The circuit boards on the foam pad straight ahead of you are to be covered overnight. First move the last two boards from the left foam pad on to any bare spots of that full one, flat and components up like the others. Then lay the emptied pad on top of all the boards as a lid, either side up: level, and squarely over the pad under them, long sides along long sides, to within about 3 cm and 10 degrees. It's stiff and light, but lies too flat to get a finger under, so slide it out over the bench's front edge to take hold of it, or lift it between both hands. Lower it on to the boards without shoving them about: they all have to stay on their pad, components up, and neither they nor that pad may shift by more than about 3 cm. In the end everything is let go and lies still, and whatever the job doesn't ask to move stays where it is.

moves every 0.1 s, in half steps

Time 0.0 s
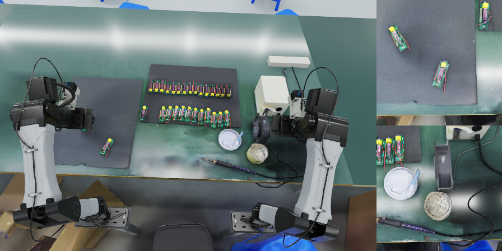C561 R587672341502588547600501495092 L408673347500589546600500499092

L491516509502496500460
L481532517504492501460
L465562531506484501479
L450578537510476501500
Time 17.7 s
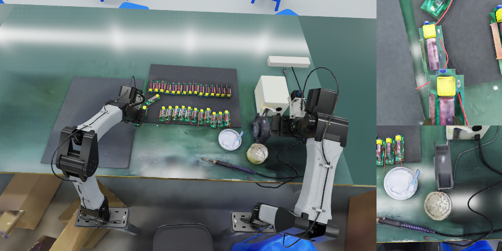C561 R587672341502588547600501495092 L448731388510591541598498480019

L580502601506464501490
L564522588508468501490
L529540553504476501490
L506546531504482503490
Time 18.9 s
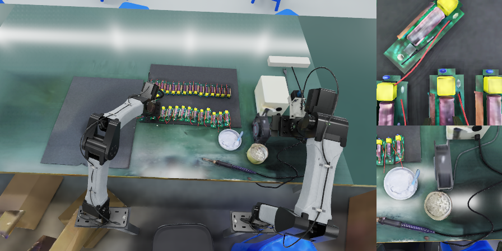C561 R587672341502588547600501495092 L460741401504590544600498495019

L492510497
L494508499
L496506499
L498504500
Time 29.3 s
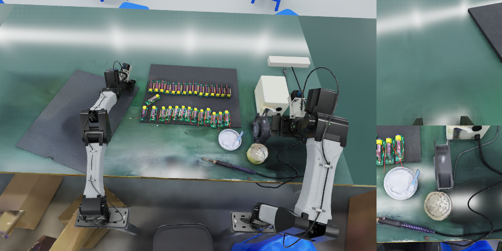C561 R587672341502588547600501495092 L426745454527555579595497469033

L460504442
L446506429494498501500
L436506428496498501500
L428506427495496503500
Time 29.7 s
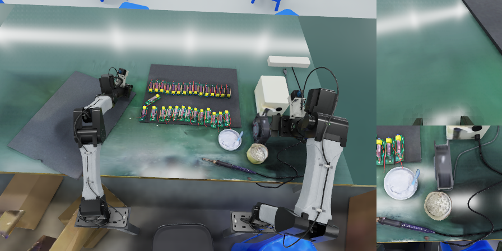C561 R587672341502588547600501495092 L422745445530554578594496466033

L426506427493496503500
L424506424493494505500
L426506425495494505500
L428506427495494505500
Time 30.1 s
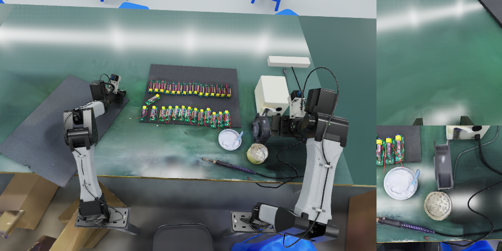C561 R587672341502588547600501495092 L415745434531555578594495466033

L430506427495494505500
L437506436497494506500
L443506445497494506500
L457504461495494505500
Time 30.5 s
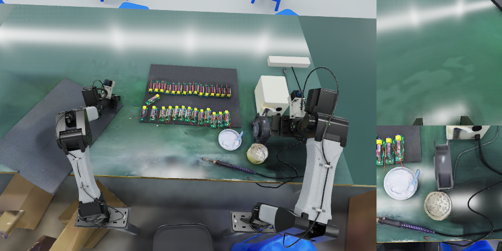C561 R587672341502588547600501495092 L409745427531555578594495466033

L466504473495494505500
L471504480495494503500
L471504480495494503500
L473504480495494503500
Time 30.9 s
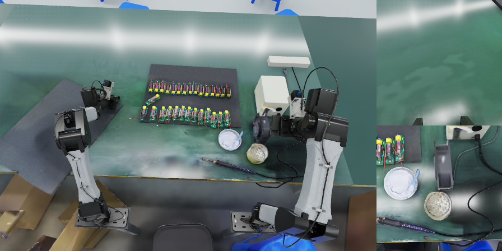C561 R587672341502588547600501495092 L408745426531555578594495466033

L472504482495494505500
L476504486497494504500
L481502491497494504500
L489502494
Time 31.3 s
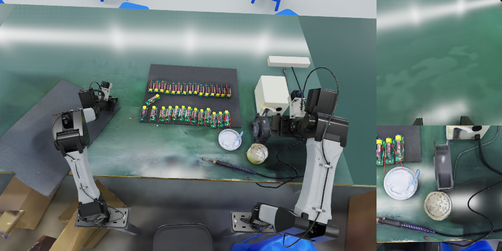C561 R587672341502588547600501495092 L406745424530556577594495467033

L492502499
L494502499
L494502499
L496502501
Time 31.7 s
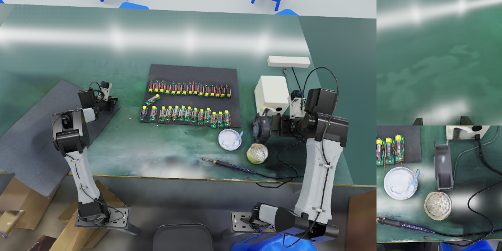C561 R587672341502588547600501495092 L406745424529556577594496468033

L496502501
hold
hold
L497484506500500500531
L497466510500500500531
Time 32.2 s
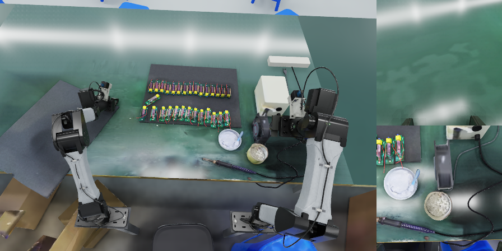C561 R587672341502588547600501495092 L406745423529558576595495468056

L495444518502500500515
L496422526506500501500
L488388516510498497500
L481356507517496492500
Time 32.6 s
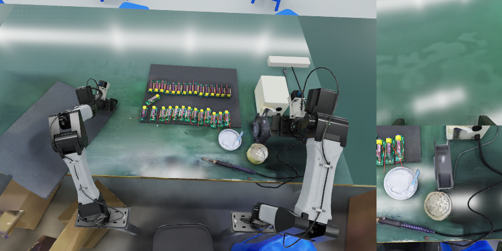C561 R587672341502588547600501495092 L402743420525565572596493473063

L451354477521488479500
L433376446521480467500
L424420414513476453500
L429448405510478447500
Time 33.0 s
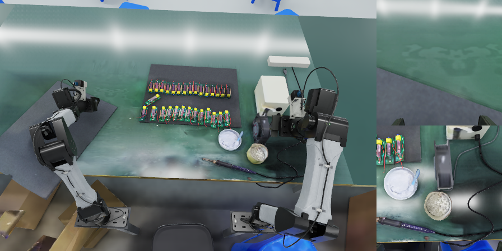C561 R587672341502588547600501495092 L383730408516560579598484493063

L435450406510480445500
L438438410514482445500
L438430414518482446500
L438434412518482446500
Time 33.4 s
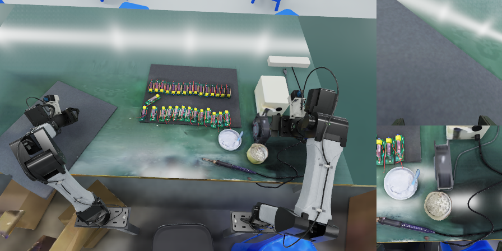C561 R587672341502588547600501495092 L364728388511557581591461515063

L438440410516484446500
L438442412516484448500
L438440412519482450500
L438438412523482455500
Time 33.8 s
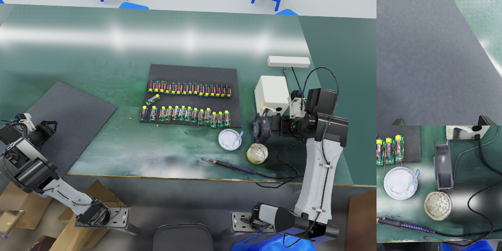C561 R587672341502588547600501495092 L347727367507556582571440535063

L443440407525480455500
L443440405526478457500
L448442401530476460500
L450442400532474462500
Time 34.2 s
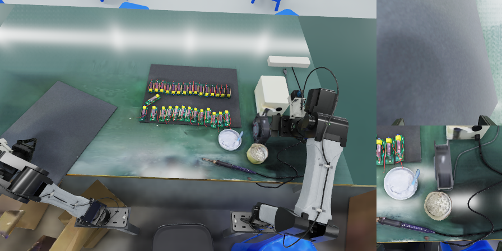C561 R587672341502588547600501495092 L335727344501554584543424548063

L457448395533474464500
L461454391533472466500
L466460388535470471500
L466468386534468473500
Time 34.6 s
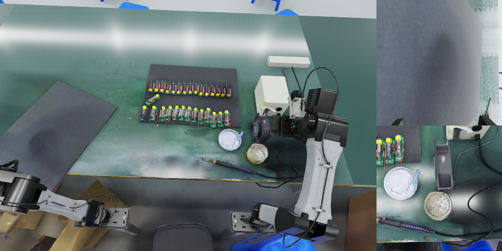C561 R587672341502588547600501495092 L328727322491550586515415551063

L468484388536470473500
L465500392538470475500
L466530430544482490500
L467550465548492505500
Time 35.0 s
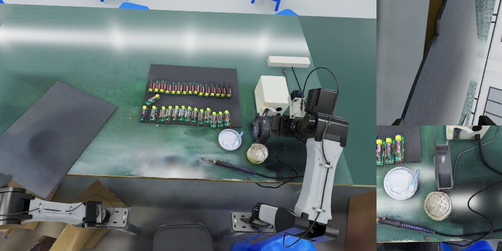C561 R587672341502588547600501495092 L325735298480543588483410541063

L476564509550504515500
L485564532552510520500
L500532559544516519500
L509502576538522516500
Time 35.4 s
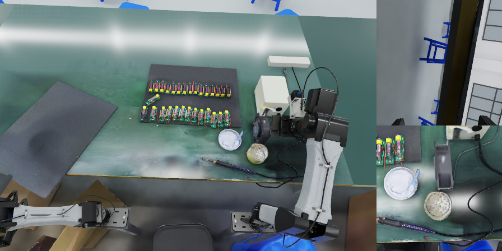C561 R587672341502588547600501495092 L324750298480532593485405529063

L511474589530526515500
L513470593526526514500
L510470582525524512500
L513472575523522505500
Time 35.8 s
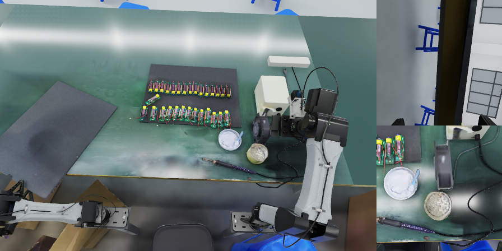C561 R587672341502588547600501495092 L327749309489527596492404526063

L508472556521516505500
L498474538521510507500
L494474525521506507500
L493474523521506505500
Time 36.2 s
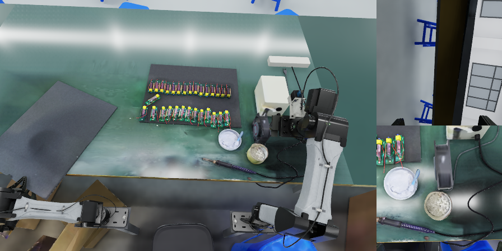C561 R587672341502588547600501495092 L329749313494527596492404526063

L495474523521506505500
L493474523521506505500
L493476521520504505500
L492478515515502506500
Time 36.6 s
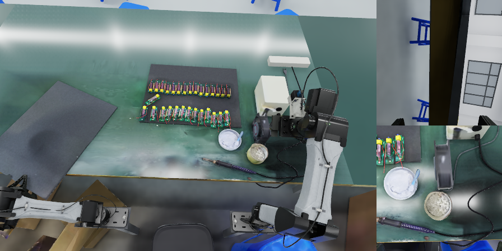C561 R587672341502588547600501495092 L329748316495522597495402522063

L495480507512502502500
L499486504508500497500
L498494502
hold
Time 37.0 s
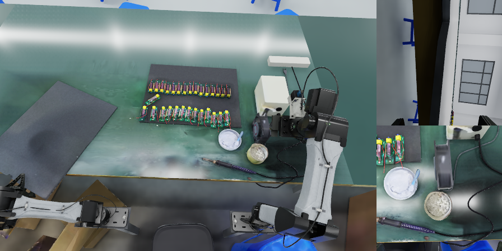C561 R587672341502588547600501495092 L328746316495517598495402517063

hold
L502504500
L502504500
L502504500
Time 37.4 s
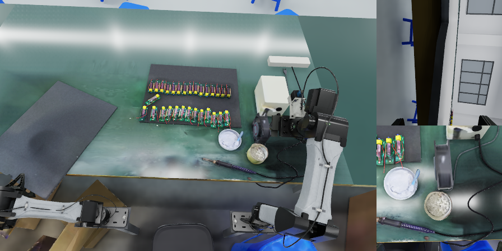C561 R587672341502588547600501495092 L328746316495517598495401517063

L504504499
L504504499
L504504499
L504504499
L504504499
L504502499
L502502498
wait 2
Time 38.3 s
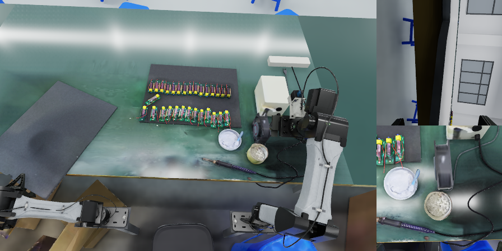C561 R587672341502588547600501495092 L328746316495517598495402517063

L500502500498500502460
L500502500498500502460
L500502500498500500460
L498500500500500500475
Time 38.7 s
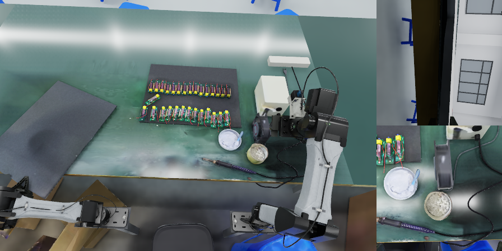C561 R587672341502588547600501495092 L328744317495513599496401513008

L498502500498500502490
L496524497484500498495
L496524497484500496495
L496522497484500498500
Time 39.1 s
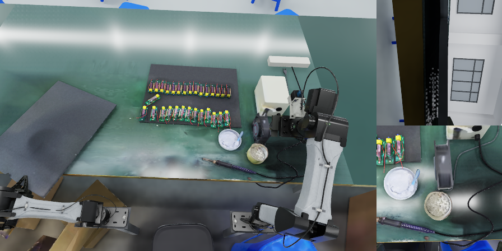C561 R587672341502588547600501495092 L329743317496510599495401510005

L494502497484500502496
L494482499484500502496
L494452499485500504496
L494426501485500506496
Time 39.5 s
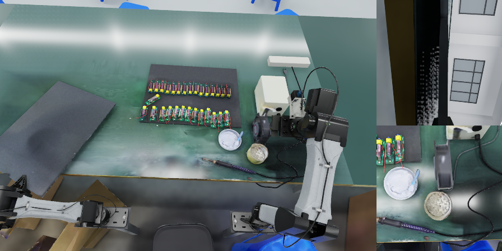C561 R587672341502588547600501495092 L329740317496511599492401511005

L495408509489500508496
L495398518493500507496
L504390529500498500496
L513386536507496497496
